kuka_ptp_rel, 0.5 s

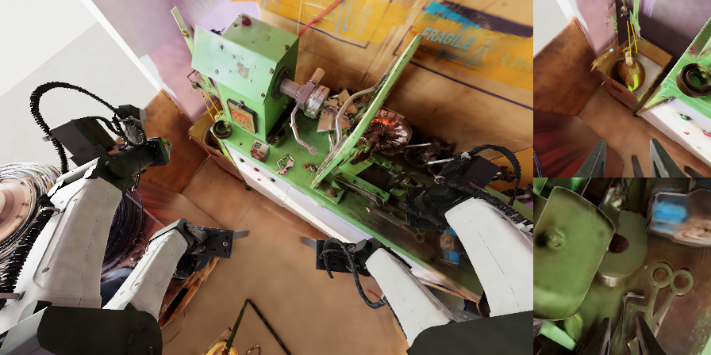R joints -34 68 29 -35 21 56, 146 -400 144, 2 -44 -90, -100 3 -3, 24. L joints 35 59 33 -23 17 19, 259 351 224, 68 12 -72, 17 -99 0, 40. Camera 57 -2 666, 28 8 -96, 10 -99 -5

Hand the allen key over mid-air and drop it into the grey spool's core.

R: PTP_REL {A1 -0.13, A2 3.42, A3 -3.04, A4 6.45, A5 -0.09, A6 -0.11}
R: GRIP(24.6)
L: PTP_REL {A1 0.01, A2 0.08, A3 -0.03, A4 0.10, A5 0.01, A6 0.05}
L: GRIP(39.8)
